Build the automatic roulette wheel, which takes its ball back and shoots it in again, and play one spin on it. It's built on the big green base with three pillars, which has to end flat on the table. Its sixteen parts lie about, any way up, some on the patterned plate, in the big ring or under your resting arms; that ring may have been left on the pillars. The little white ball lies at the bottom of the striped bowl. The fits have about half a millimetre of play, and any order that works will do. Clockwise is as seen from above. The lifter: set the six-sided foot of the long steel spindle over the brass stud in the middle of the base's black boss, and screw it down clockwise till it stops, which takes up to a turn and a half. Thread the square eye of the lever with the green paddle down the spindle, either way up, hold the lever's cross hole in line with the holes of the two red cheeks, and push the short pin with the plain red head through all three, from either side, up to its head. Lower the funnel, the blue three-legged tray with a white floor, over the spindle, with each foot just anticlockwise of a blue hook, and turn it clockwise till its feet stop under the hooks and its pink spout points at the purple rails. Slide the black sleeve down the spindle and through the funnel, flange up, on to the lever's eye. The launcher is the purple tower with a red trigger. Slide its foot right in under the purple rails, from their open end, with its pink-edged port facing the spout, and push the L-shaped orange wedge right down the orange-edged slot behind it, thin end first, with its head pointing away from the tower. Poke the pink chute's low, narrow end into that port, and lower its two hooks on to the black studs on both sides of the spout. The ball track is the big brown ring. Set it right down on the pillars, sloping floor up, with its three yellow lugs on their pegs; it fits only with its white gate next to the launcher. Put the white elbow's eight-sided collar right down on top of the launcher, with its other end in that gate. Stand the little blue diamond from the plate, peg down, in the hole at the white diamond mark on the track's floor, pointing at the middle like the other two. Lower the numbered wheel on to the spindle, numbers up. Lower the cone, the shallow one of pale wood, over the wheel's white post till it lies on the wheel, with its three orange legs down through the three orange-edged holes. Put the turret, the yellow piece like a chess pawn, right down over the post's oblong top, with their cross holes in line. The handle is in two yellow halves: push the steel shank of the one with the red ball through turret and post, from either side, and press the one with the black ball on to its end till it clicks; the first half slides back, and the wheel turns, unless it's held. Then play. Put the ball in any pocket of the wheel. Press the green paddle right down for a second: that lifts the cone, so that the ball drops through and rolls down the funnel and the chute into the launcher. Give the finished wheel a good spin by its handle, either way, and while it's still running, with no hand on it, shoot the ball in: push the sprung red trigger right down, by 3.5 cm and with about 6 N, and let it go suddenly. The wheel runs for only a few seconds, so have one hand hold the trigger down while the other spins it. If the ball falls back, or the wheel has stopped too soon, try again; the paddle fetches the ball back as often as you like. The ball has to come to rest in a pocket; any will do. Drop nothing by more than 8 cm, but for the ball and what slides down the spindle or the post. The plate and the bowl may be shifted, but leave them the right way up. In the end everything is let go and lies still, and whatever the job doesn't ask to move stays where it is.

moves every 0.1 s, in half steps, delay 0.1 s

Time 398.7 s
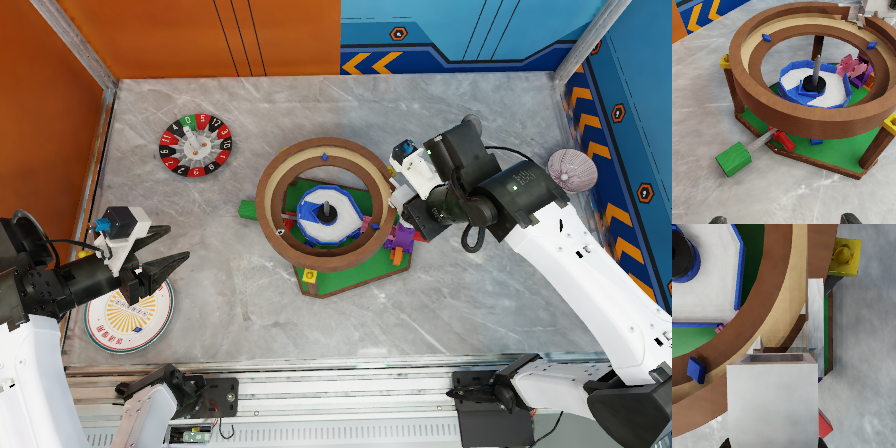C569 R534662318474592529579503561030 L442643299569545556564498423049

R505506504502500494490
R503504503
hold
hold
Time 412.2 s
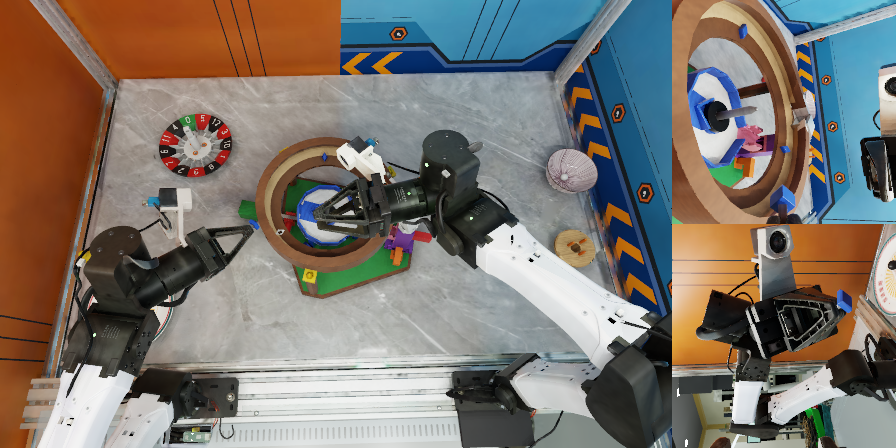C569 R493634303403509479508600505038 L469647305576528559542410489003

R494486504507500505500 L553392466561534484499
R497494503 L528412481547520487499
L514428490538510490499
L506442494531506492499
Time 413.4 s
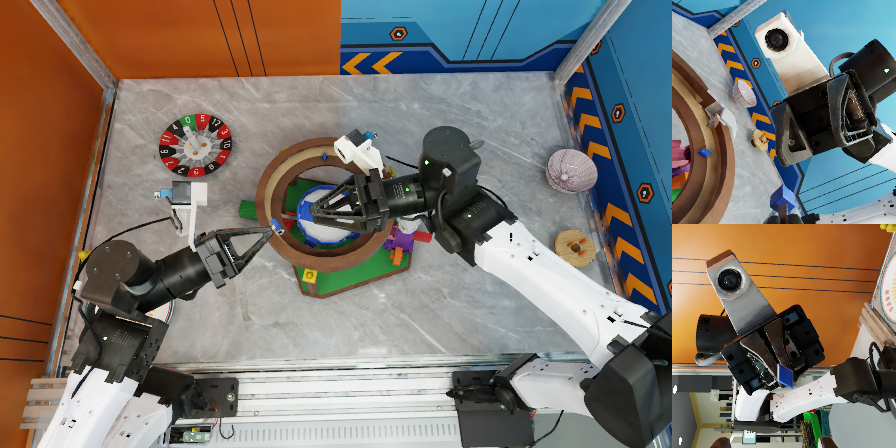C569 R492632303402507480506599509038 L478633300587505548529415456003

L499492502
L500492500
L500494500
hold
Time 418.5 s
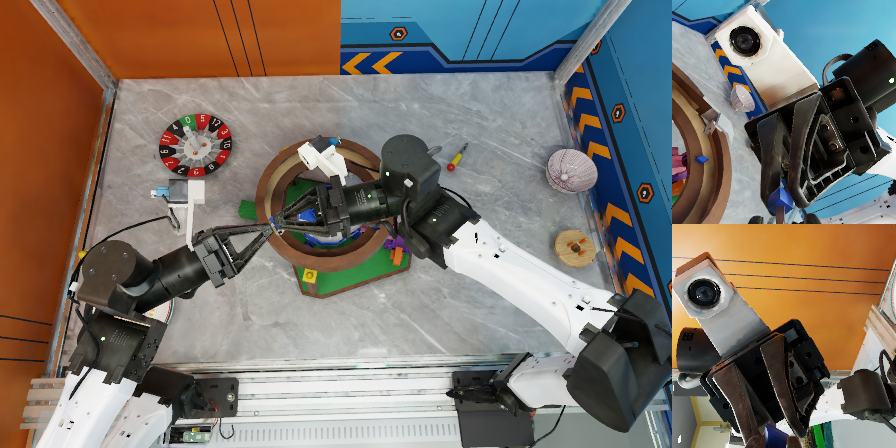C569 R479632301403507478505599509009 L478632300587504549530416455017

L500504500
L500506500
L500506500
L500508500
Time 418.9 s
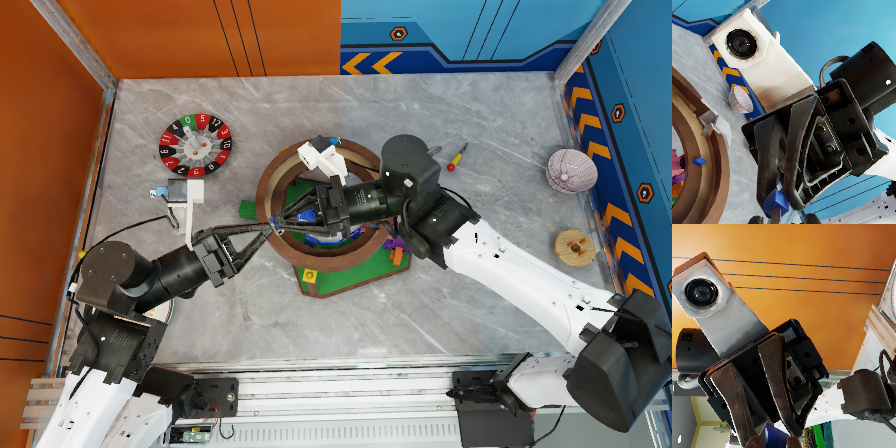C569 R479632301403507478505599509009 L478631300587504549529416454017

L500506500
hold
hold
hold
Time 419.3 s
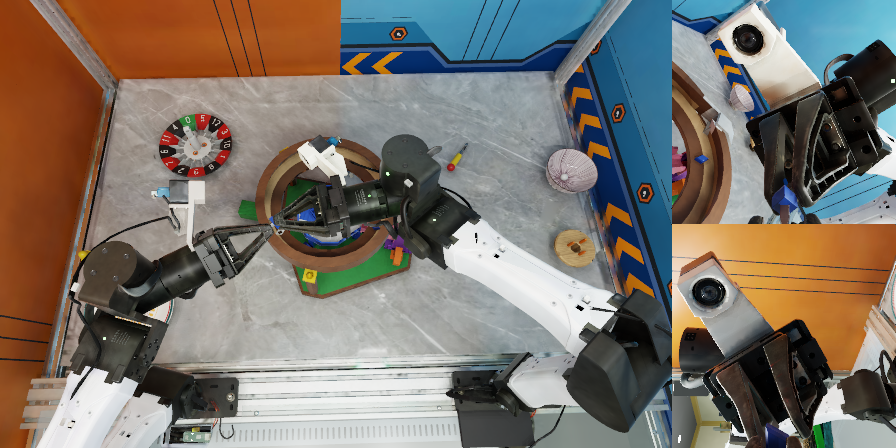C569 R479632301403507478505599509009 L478632300587504549529416455017

L489500494
L476500489
L466500481
L463502478
L471508475495504502500
L478514477493506502500
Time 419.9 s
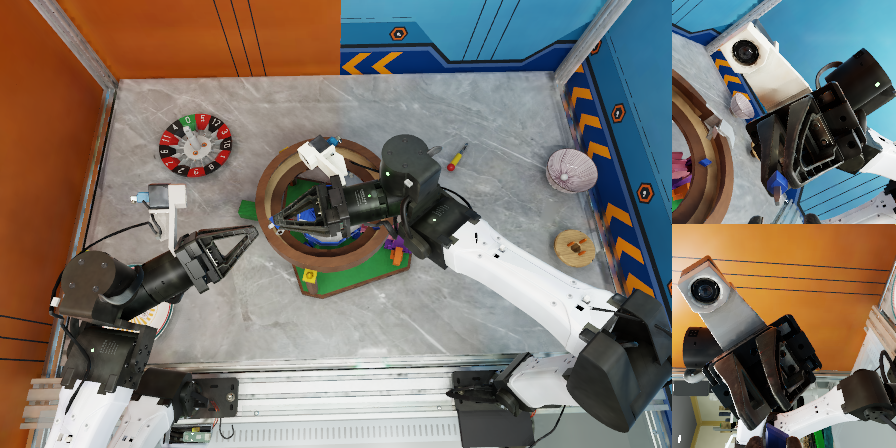C569 R479632301403507478505599509009 L472630298586501551529417452017

L486516480492506504500
L487518484492506504500
L487514484493504502500
L485512484495504502500
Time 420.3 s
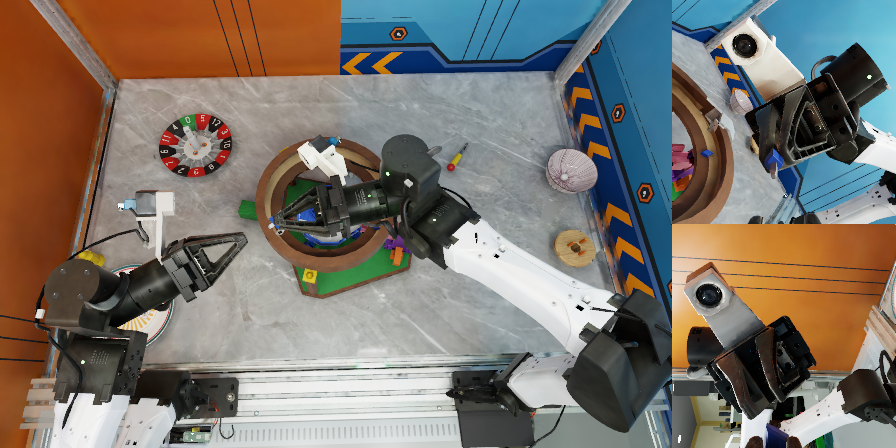C569 R479632301403507478505599509009 L469630296586501550529417452017

L487510483495504502500
L490512486493504502500
L495512490493504502500
L498510493495504502500
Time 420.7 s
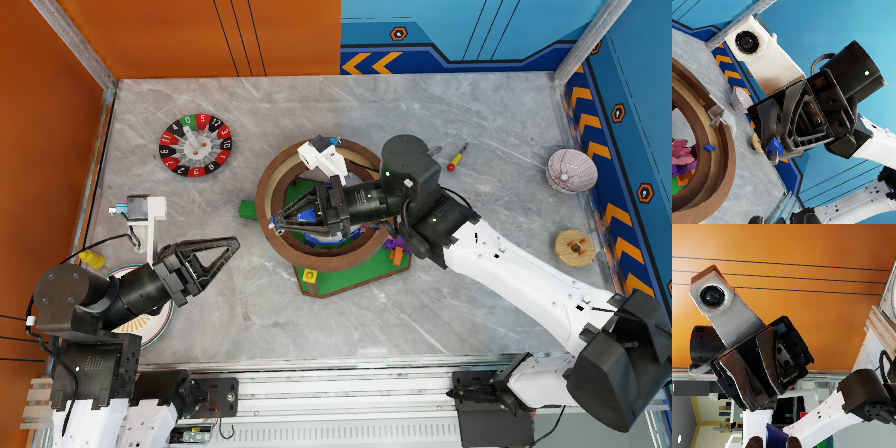C569 R479632301403507478505599509009 L467630294587502550529417453017

L499508496
L499508497
L499506497
L498504499
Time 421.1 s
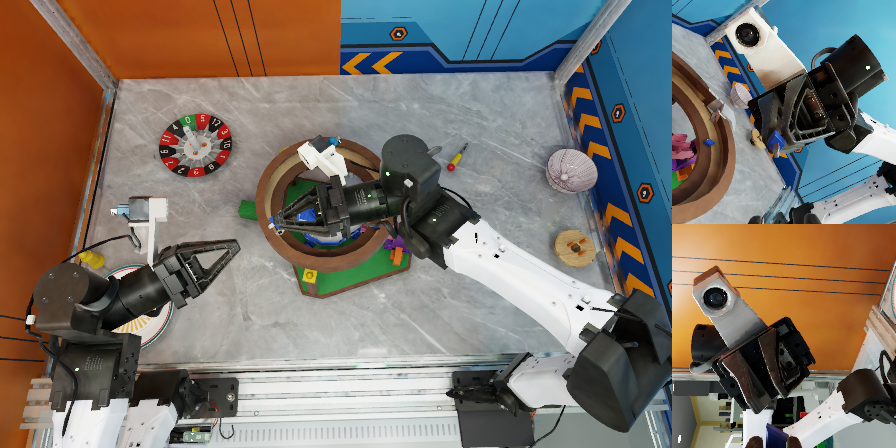C569 R479632301403507478505599509009 L467631293587503549529417453017

hold
hold
L500496500
L500494500
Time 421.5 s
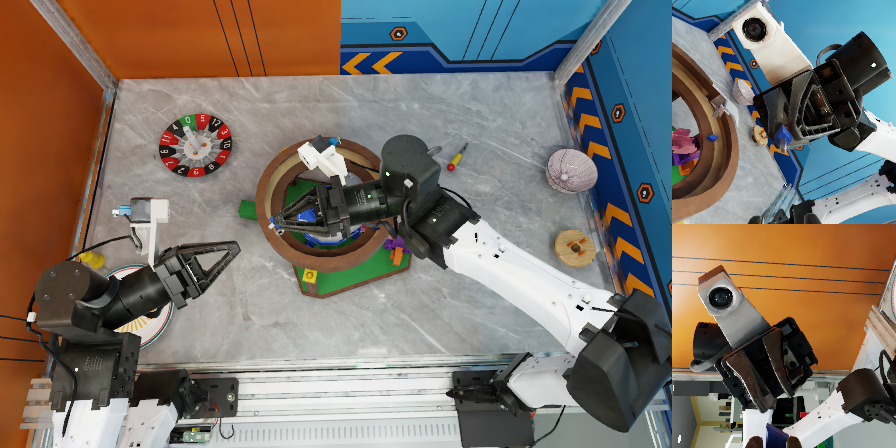C569 R479632301403507478505599509009 L467632293587504549529416454017

L500494500
L500494500
L500494500
L500496500
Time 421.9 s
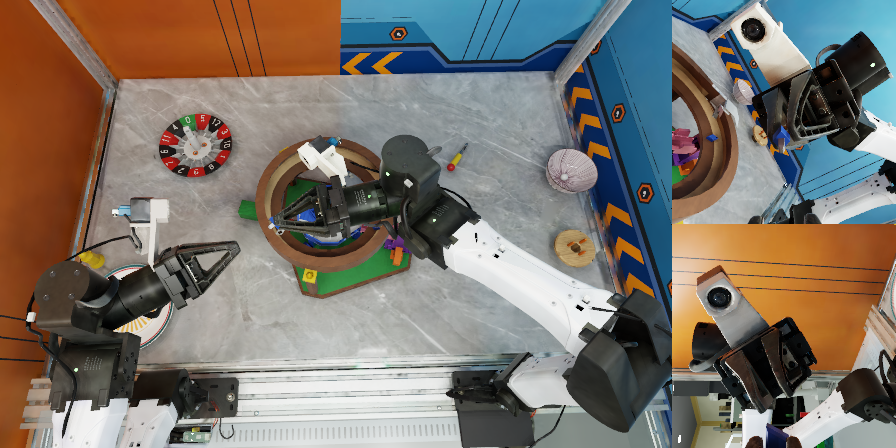C569 R479632301403507478505599509009 L467632293587504549529416454017

hold
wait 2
R497508508512502496492 L500508511500496506500
R495514515524502494492 L499518519501492515500
R489532530552504487492 L497546533500484534500
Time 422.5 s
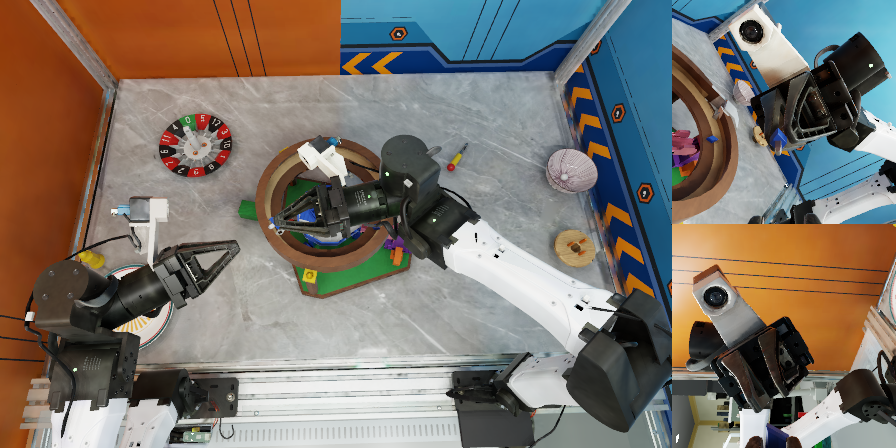C569 R479633301403508478506599511009 L467631294587505549531417454017

R484538545575504481492 L495570543498480552500
R489546547599496474491 L488596538495482571500
R499556542610490466491 L480614531495484583500
R512572530611476458492 L472622511495492590500
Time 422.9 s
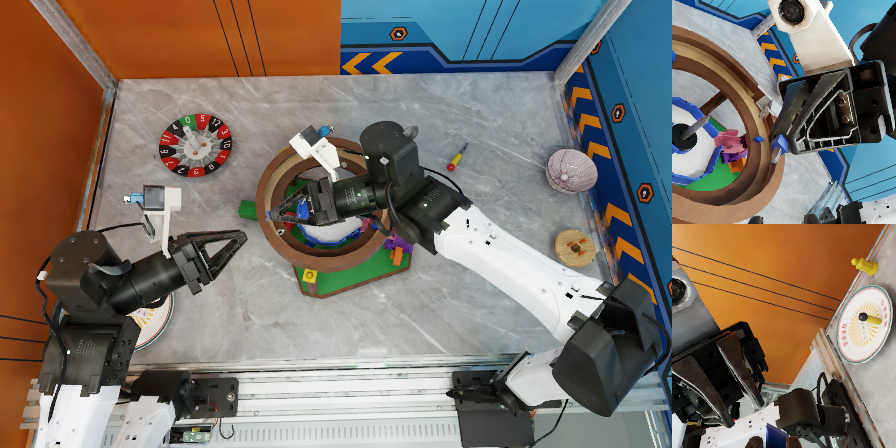C569 R476639307404523484514589544009 L467638300580524554551426456017

R520582520610464451492 L466620494494500592500
R518590515605450447492 L464596487495504577500
R516594510599440445492 L468574484496506563500
R512592502582438449492 L475548487498504542500
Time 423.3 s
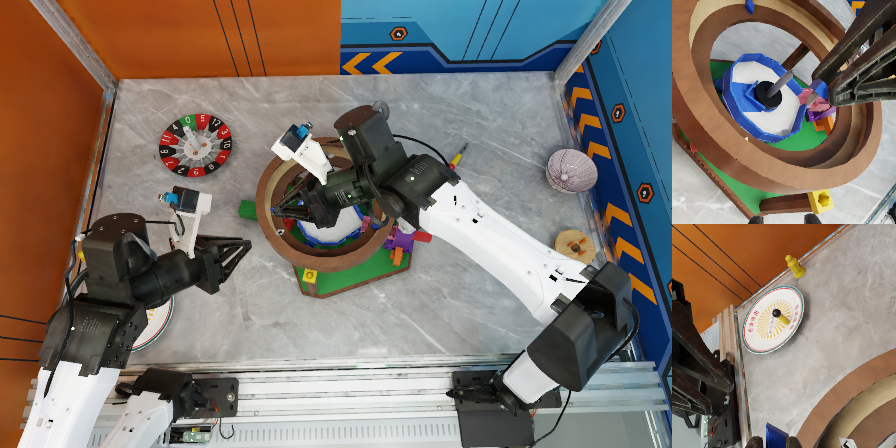C569 R476650313413549489518550585009 L465653301565554553576450458017

R511590498568440454491 L483528489499502525500
R512574490544454467491 L490514492501500515500
R511558487528468476491 L494506494501500509500
R509534486516482487491 L498502495
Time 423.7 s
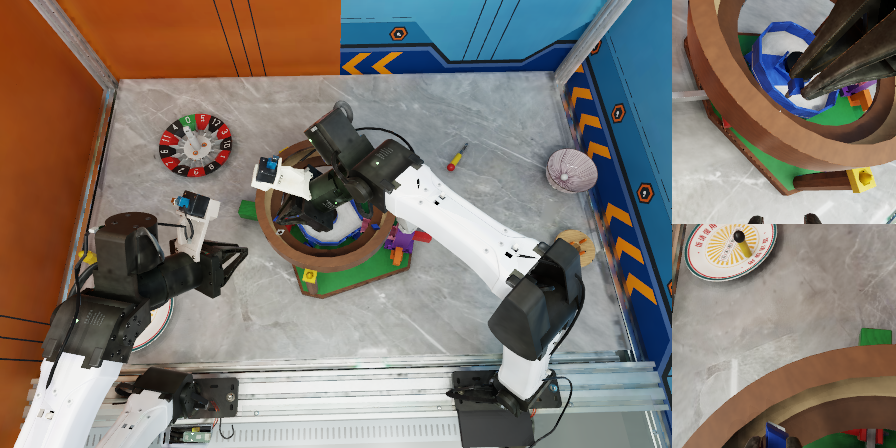C569 R476664314428568487500518598009 L462658300558564551581459458017

R505518487507490492491 L498500495
R504512489502496494491
R504510489
R504508489
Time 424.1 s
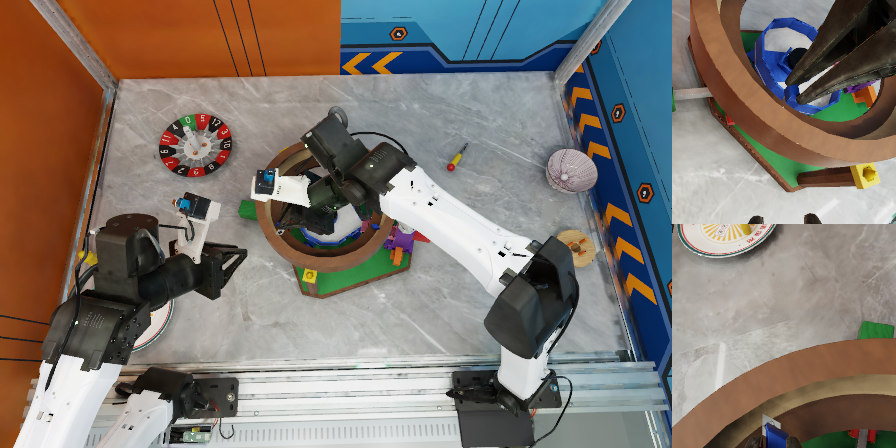C569 R476667314431571488495512599009 L462658299557564551582461458017

R504504489
R504502489
R504502489
R503500491
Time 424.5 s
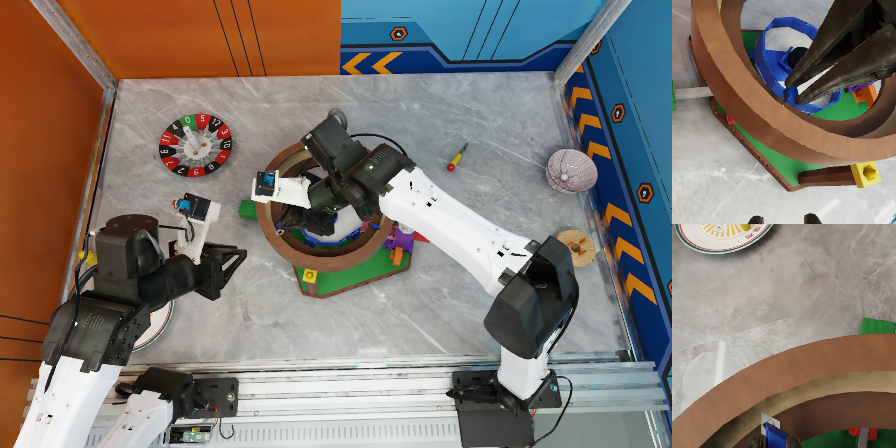C569 R476668314431572488495512599009 L462658299557565551582461458017

R503500491
R505500493
R504498495
R503498497
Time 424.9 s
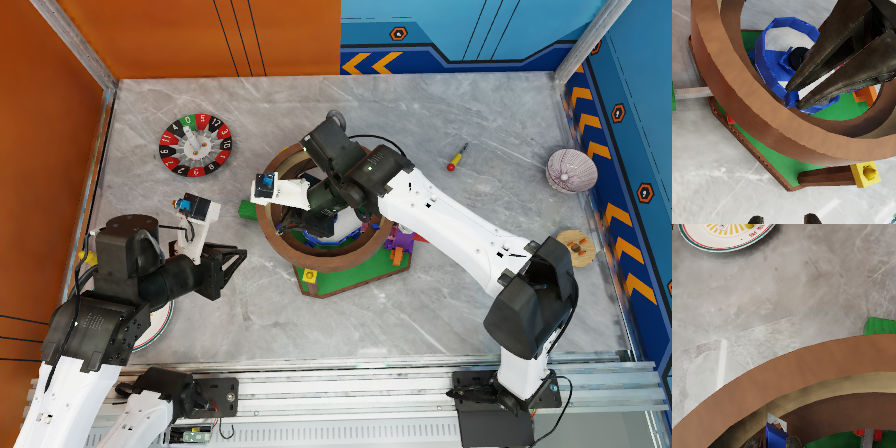C569 R476668313432572487495513599009 L462658299557565551582461458017

R503496499
R500496500
R500494500
R499494502
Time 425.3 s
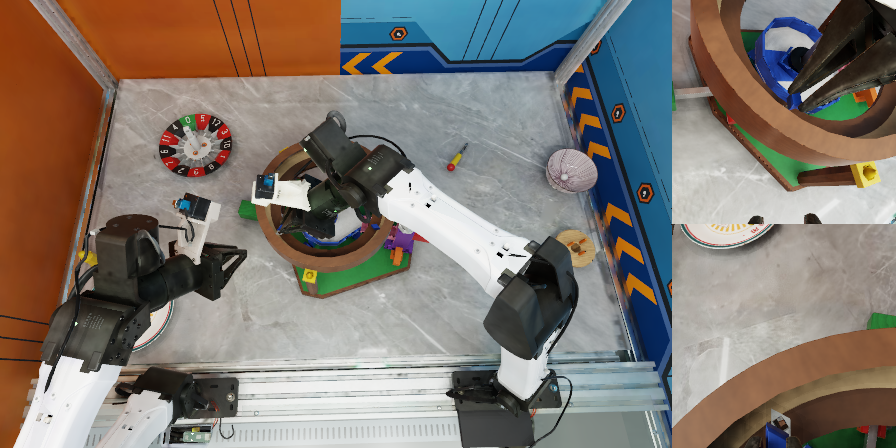C569 R476669313433573487495514599009 L462658299557565551582461458017

R499494502
R499494502
R499494502
R499494502
R499494502
R499494502
R499496502
R499496502
R500496500
R499496502
R497496501501500503491
R495496502502500505491
R495496502
R496498501
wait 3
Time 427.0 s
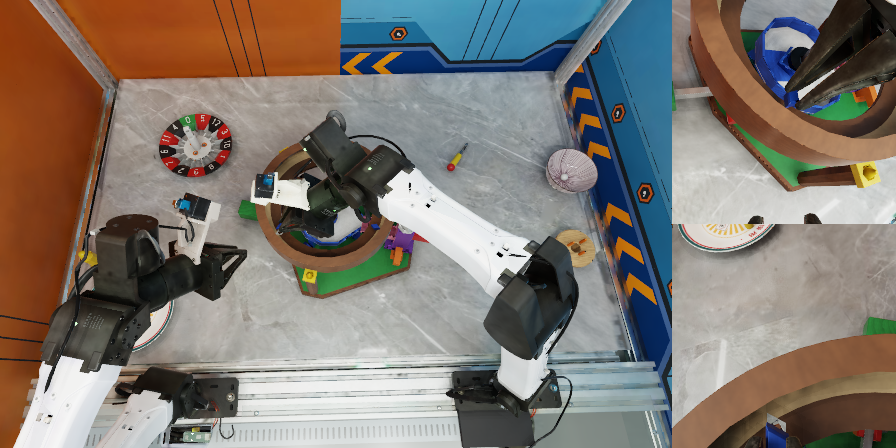C569 R476669313432572487495512599009 L462658299557565551582461458017

hold
R499494497
R499496497
hold
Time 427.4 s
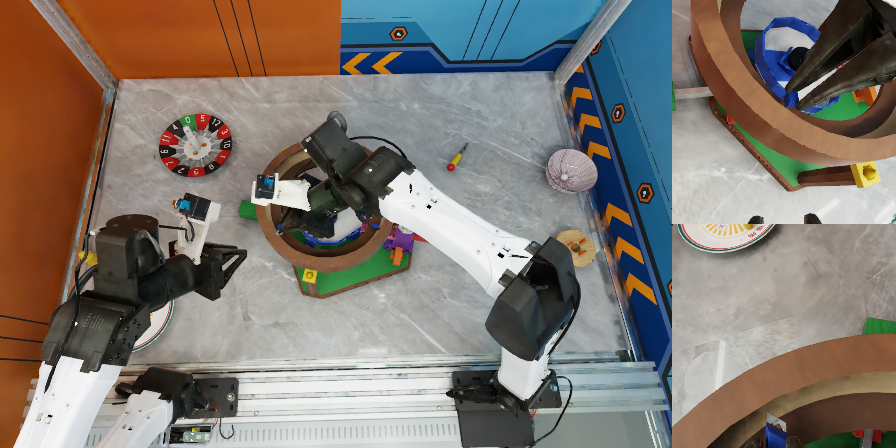C569 R476668313431572488495512599009 L462658299557565551582461458017

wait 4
R499502497
R499506497
R499506497
R499504497
hold
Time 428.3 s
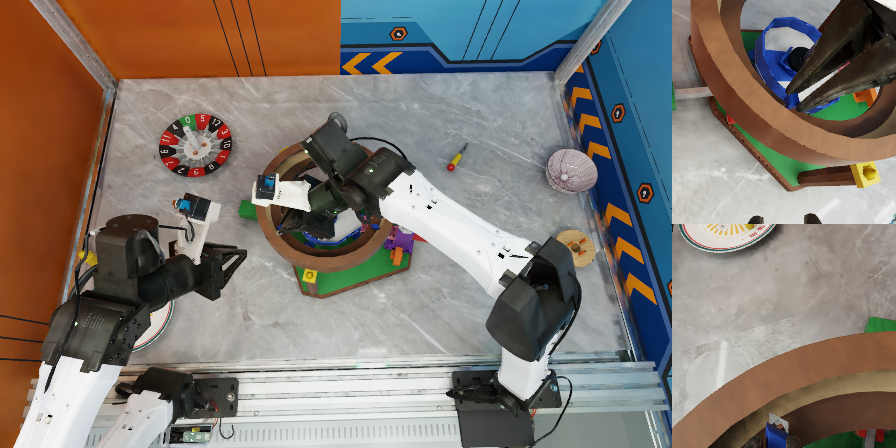C569 R476669313431572487495512599009 L462658299557565551582461458017

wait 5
R499500502501500498507
R497500501
hold
hold
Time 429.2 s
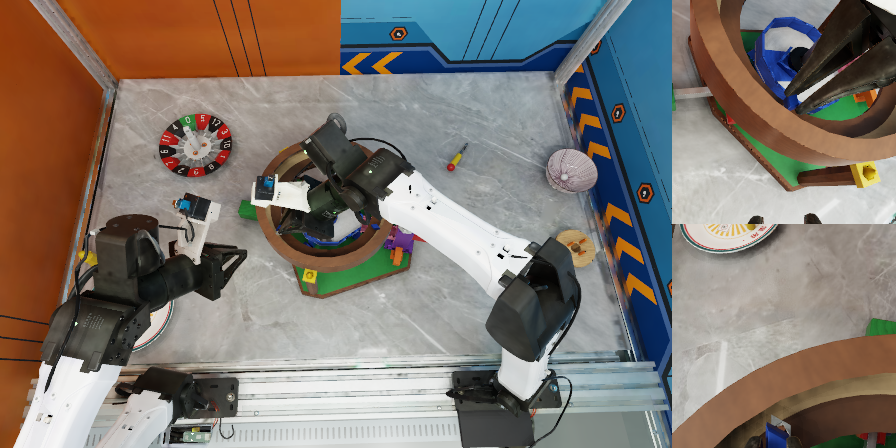C569 R476669312431571487494512599010 L462658299557565551582461458017

R499502504
R501504504
R499508504
R497512501
R497514501
R497516501
R499516504
R501516504
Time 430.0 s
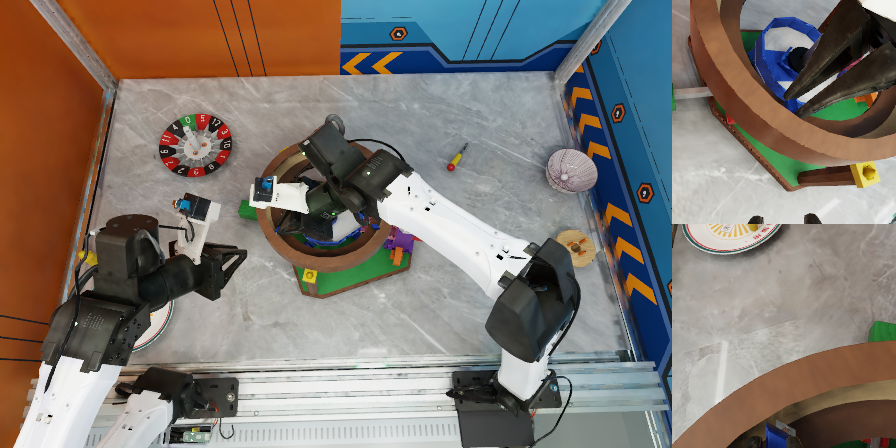C569 R475669312431571487494512599010 L462658299557565551582461458017

R501516504
R501518504
R501518504
R501518503
R503516503
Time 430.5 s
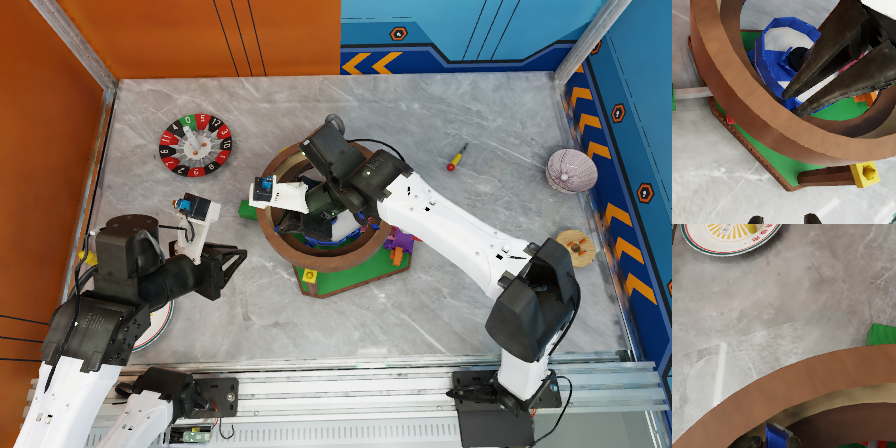C569 R475669312431571487494512599010 L462658299557565551582461458017

R501514503
R501510503
R501510503
R502510501
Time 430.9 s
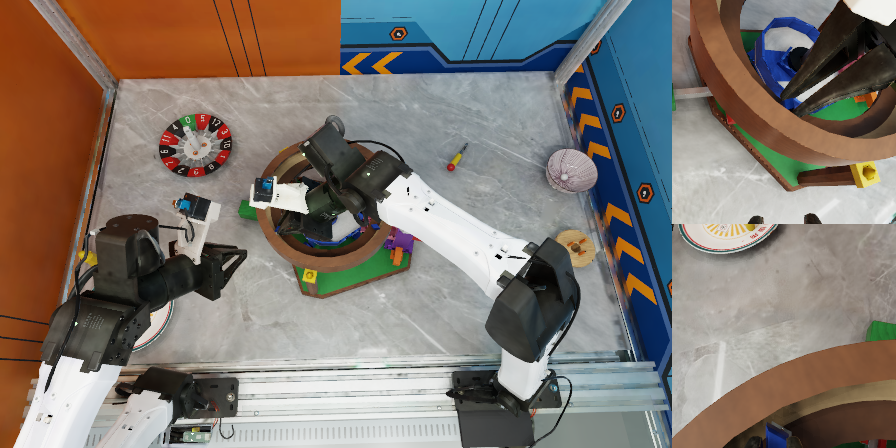C569 R475670312431571488494512599010 L462658299557565551582461458017

R500508500
R500508500
R500506500
hold
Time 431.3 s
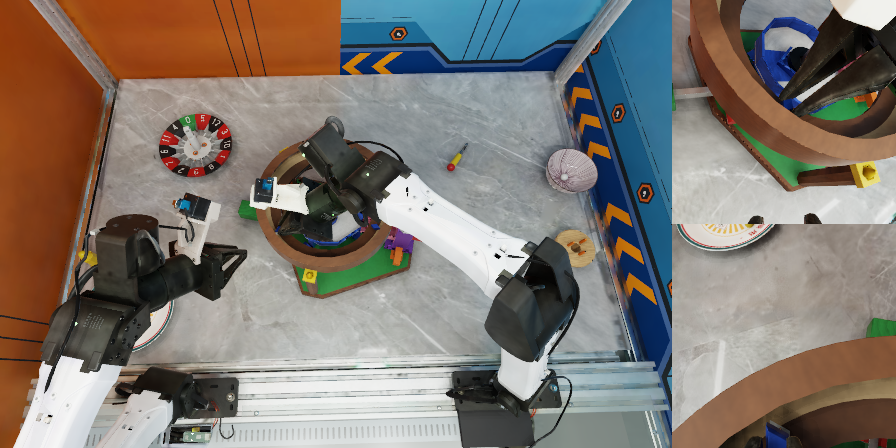C569 R475670312431572488495512599010 L462658299557565551582461458017

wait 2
R500502500
R498504499
R499508497
R499510497
R499508497
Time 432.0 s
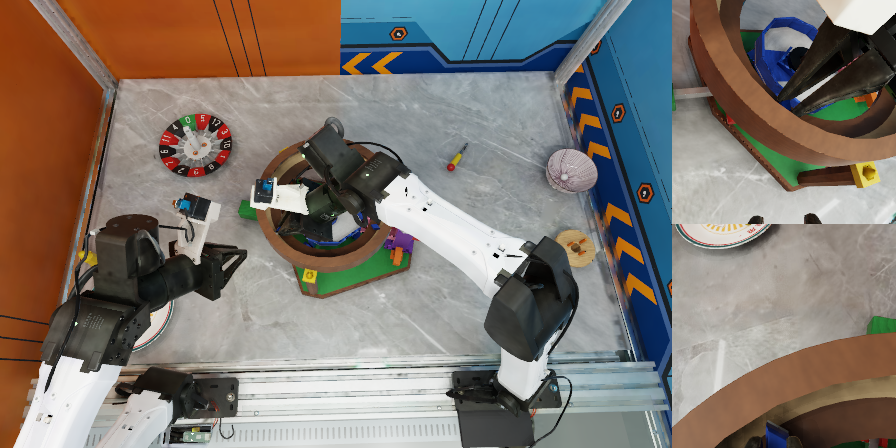C569 R475671312432572488495512599010 L462658299557565551582461458017

hold
hold
R498498499
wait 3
R498498499500500500514
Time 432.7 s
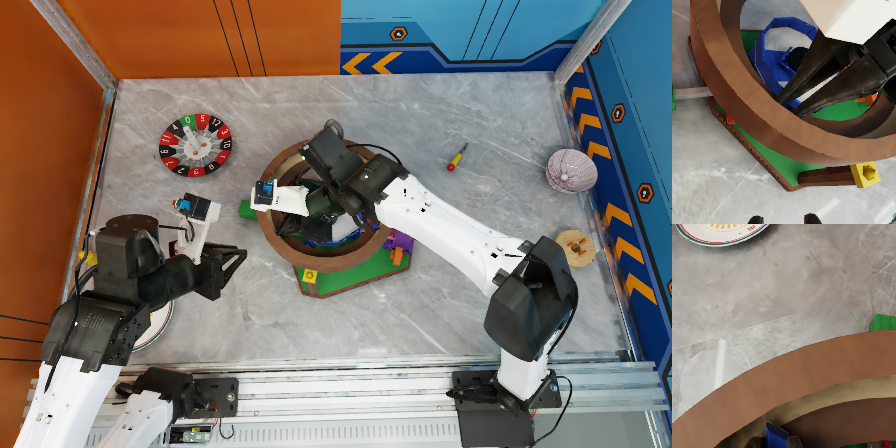C569 R475672312432572488495512599010 L462658299557565551582461458017

R498498499500498500509
hold
hold
hold
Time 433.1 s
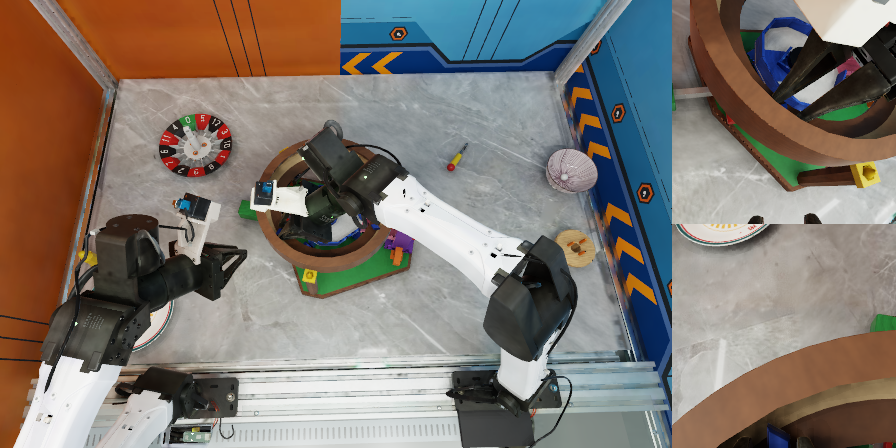C569 R475672312432572488495512599019 L462658299557565551582461458017

R500496500
hold
R500496500
R500496500
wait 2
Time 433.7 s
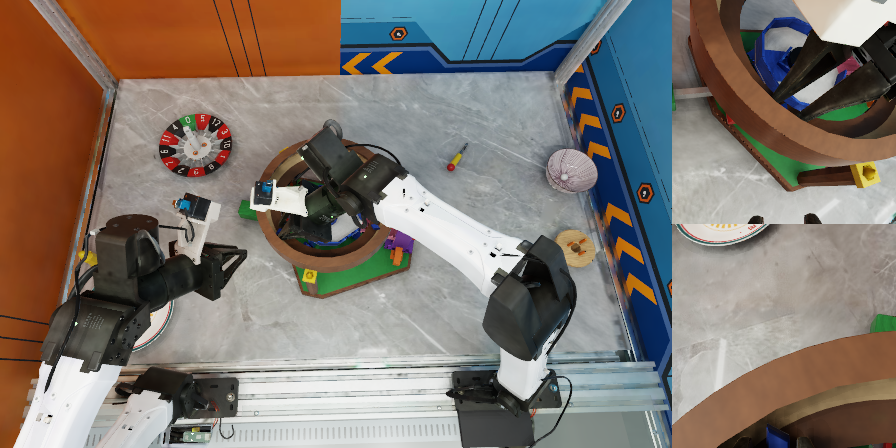C569 R475672312432572487495512599019 L462658299557565551582461458017

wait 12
R508490503 L493498519497494501500
R516484504 L487496536496488505500
R543462511499502502500 L471488574494476511527
R567442520501506503500 L456490609489466517527
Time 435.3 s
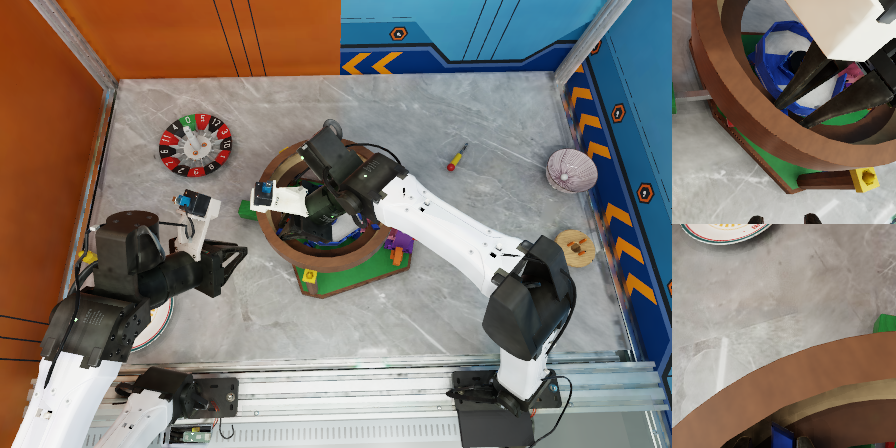C569 R476672312432572486494513599019 L462657301556565551583461459024

R604414531504514508500 L438494635490456522513
R628386534506518513500 L426502643489452526500
R646376521506522517500 L416514642490448528500
R655394506505522517500 L411516640492448529500
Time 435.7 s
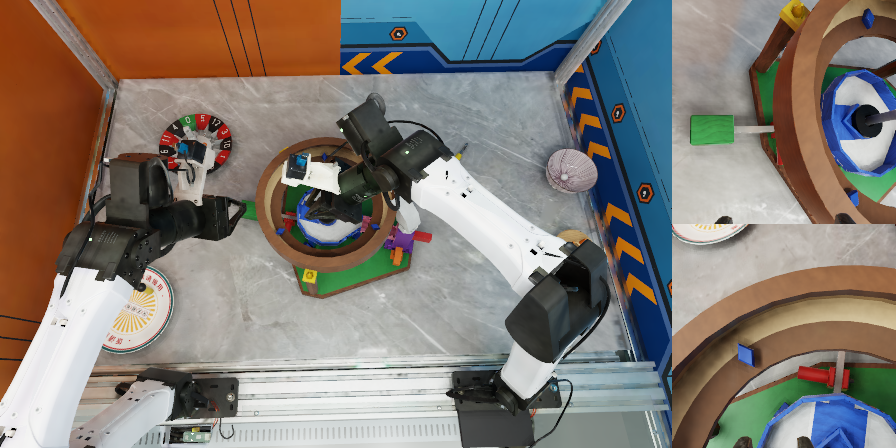C569 R491661320429570494503511599019 L456658323540575553592466479044

R659418484499522515500 L406530636490448528500
R654430473499522515500 L401540630490448528500
R652434457501524515500 L397552624489450530500
R648434443502526518500 L395558619489450530500
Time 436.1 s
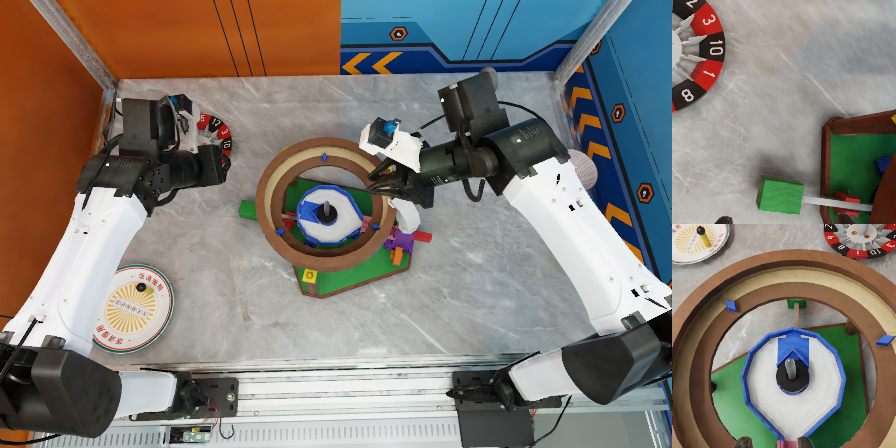C569 R517645323423563509518508598019 L445663345518582554597477502044

R641438424506528519500 L390566609489452530500
R632442412508530520500 L388572604489452530500
R614454399508530518500 L394576585490456528500
R599464393510532519500 L403576573493462525500
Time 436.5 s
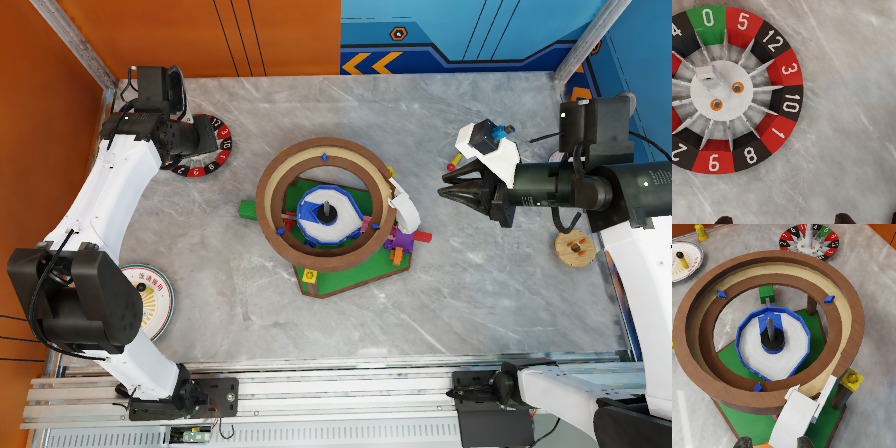C569 R542632315421554530537503593019 L432675365498586551597489523044

R568482406506524517500 L423568548495472519500
R543496424503516516500 L440556536496480516500
R515508454496506511500 L456536522498486512500
R501518475491500507500 L466522517500490511500
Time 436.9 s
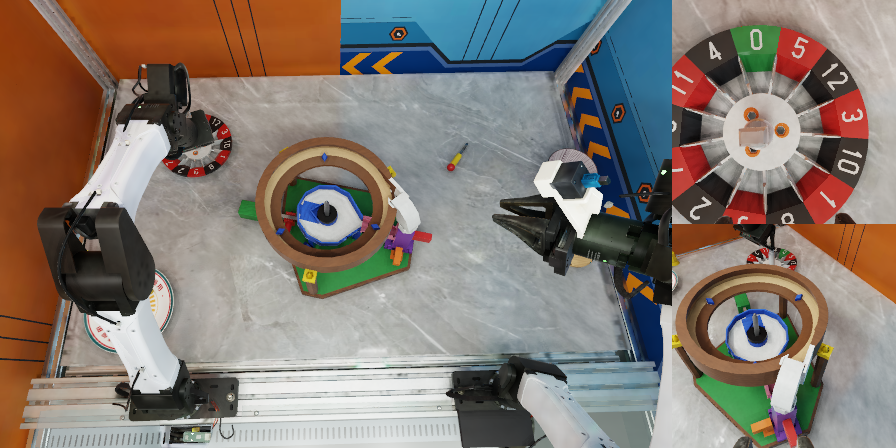C569 R555625302425545548552497585019 L424687373487587547594496533044

R495520485490498505500 L471512509499492508500
R497520490492498505500 L473508503499492508500
R496518492492498505500 L473508499497492508500
R498518493492500504500 L474508495497492508500
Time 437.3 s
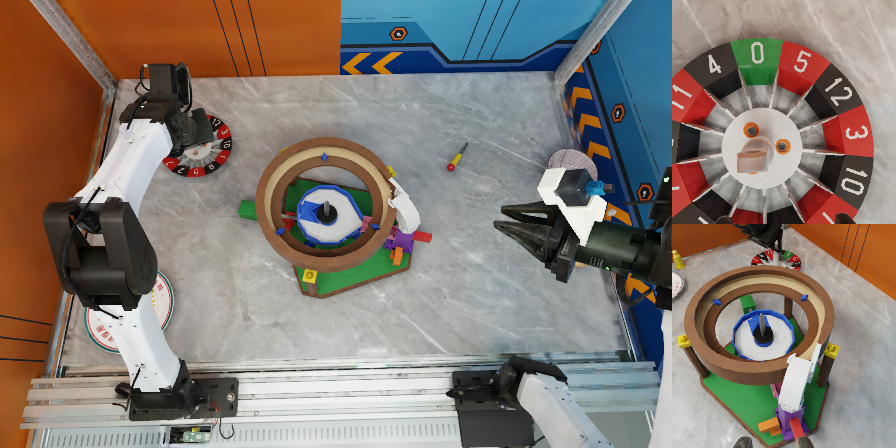C569 R555625301424545547552499586019 L423688375486586549594497534044

R499514496492500504500 L474510495495492507500
R499508496 L475510493495492507500
R499504497 L477510494495494507500
L486508493496496505500
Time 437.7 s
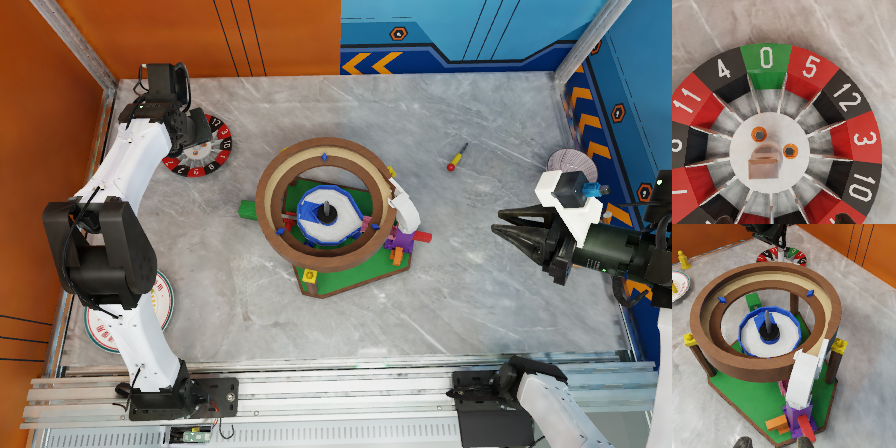C569 R555627300423545545551503586019 L421688376483586548593498536044

L494506494
L499504496
L502504494
L502504494
